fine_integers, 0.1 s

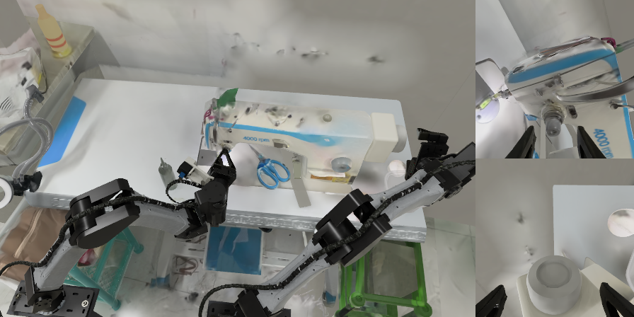R 445 -657 161, 89 5 -45, -45 1 -89, 93. L 399 -138 103, 100 3 -1, 2 -39 92, 43. Camera -164 -241 931, 56 6 -83, 10 -99 0
44472,-65736,16057,-15481,15201,-9009,9285,39938,-13810,10269,14977,10223,15085,4330

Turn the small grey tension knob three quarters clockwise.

44474,-65737,16075,-15485,15187,-9034,9320,41432,-14575,9817,15124,9938,14947,4420
